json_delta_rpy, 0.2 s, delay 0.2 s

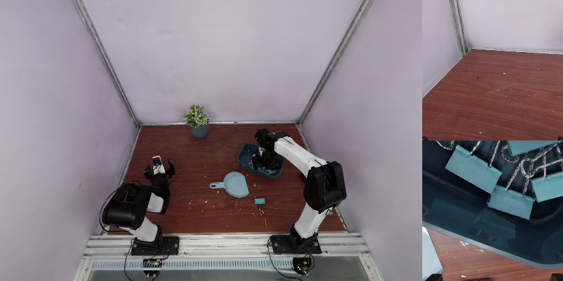R 318 -210 107, 3 -7 -100, -3 -100 7, 72. L 354 333 119, 94 32 -12, 31 -95 -9, 87. Camera -122 53 874, 64 1 -77, -1 -100 -1

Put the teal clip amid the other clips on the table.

{"right": {"position": {"x": 17.9, "y": -5.0, "z": -2.3}, "rotation": {"roll": -0.8, "pitch": -0.8, "yaw": 0.1}}}
